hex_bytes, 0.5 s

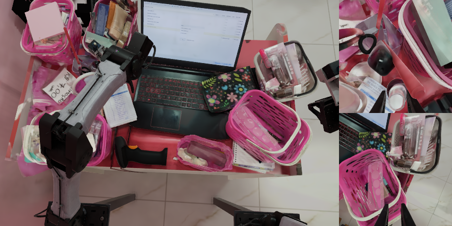R 358 591 186, -19 87 45, 93 1 37, 19. L -218 741 366, -52 77 37, 60 2 80, 31. Camera 860, -3 96 28, 100 3 0

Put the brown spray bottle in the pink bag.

800800800800800800CB77FA8038007F97FB804D3E
